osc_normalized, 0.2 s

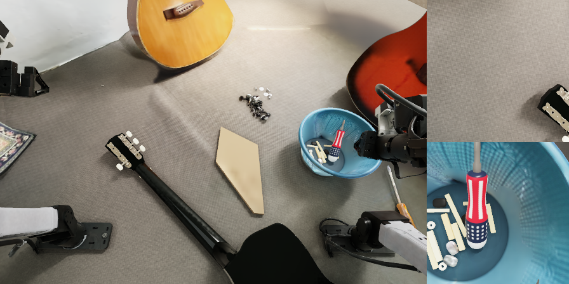R 218 -408 152, 48 -9 -87, -18 -98 1, 40. L 277 446 313, 48 1 -88, -1 -100 -2, 92. Camera -84 5 707, 49 1 -87, 1 -100 0

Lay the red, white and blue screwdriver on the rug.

[0.030, 0.052, -0.017, -0.002, -0.026, -0.006, 0.11, 0.000, 0.000, 0.000, 0.000, 0.000, 0.000, -1.00]
